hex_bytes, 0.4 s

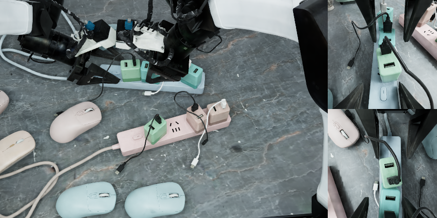R -25 650 471, -50 86 6, 8 -2 100, 47. L -106 684 495, 86 50 -7, -10 3 -99, 57. Camera 724, 0 87 50, 100 0 0

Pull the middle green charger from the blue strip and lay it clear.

80A8027ED80080080079880F8017F77FD80680562D
